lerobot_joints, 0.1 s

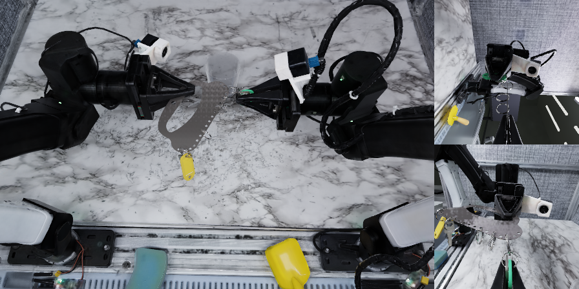R joints 23 83 24 64 -68 3, 219 -45 216, 0 100 2, 100 0 5, 5. L joints -20 76 28 47 70 -91, 218 53 238, -2 -100 0, 2 0 100, 2. Camera -136 -7 707, 47 1 -88, 2 -100 -1
{"right_j1.pos": 22.5, "right_j2.pos": 83.2, "right_j3.pos": 24.1, "right_j4.pos": 64.2, "right_j5.pos": -67.7, "right_j6.pos": 2.9, "right_grip.pos": 5, "left_j1.pos": -20.4, "left_j2.pos": 76.0, "left_j3.pos": 28.1, "left_j4.pos": 47.1, "left_j5.pos": 70.4, "left_j6.pos": -91.1, "left_grip.pos": 2}

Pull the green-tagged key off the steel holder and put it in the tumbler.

{"right_j1.pos": 21.0, "right_j2.pos": 83.4, "right_j3.pos": 23.5, "right_j4.pos": 61.3, "right_j5.pos": -68.8, "right_j6.pos": 3.1, "right_grip.pos": 0, "left_j1.pos": -19.9, "left_j2.pos": 75.8, "left_j3.pos": 28.4, "left_j4.pos": 46.3, "left_j5.pos": 69.9, "left_j6.pos": -91.1, "left_grip.pos": 0}
